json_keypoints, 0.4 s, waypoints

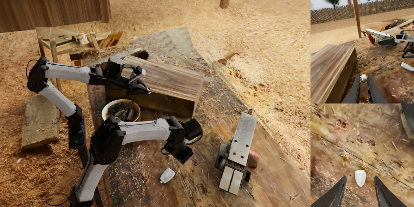R 441 -124 107, 20 21 -96, 49 -87 -8, 62. L 374 179 250, 88 -29 -36, -35 -93 -10, 16. Camera 169 -728 1002, 19 72 -67, 96 -26 0
{"right": {"points": [416.8, -149.3, 221.8, 420.9, -88.7, 110.4, 461.3, -159.9, 103.5]}, "left": {"points": [268.4, 214.6, 293.7, 368.1, 162.3, 248.3, 380.9, 196.2, 252.1]}}

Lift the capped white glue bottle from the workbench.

{"right": {"points": [423.2, -136.3, 168.8, 378.2, -109.4, 53.0, 417.0, -183.5, 50.9]}, "left": {"points": [268.3, 214.6, 293.5, 369.1, 165.1, 248.5, 379.9, 193.5, 251.7]}}
